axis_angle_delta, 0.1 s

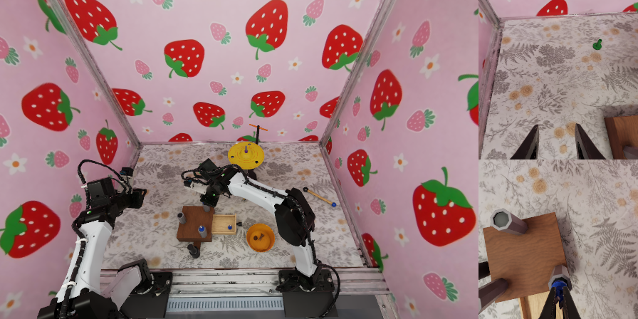R 281 90 149, 12 48 -87, 97 -26 -1, 8. L 289 346 206, 75 -7 -66, -9 -100 0, 37. Camera -126 -56 898, 64 0 -77, -1 -100 -1

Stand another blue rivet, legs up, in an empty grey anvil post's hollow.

right position: 0.0 -0.2 -1.6; rotation: -0.73 0.69 0.01 2.4; gripper: 0.5
left position: 0.0 0.0 0.0; gripper: 3.8
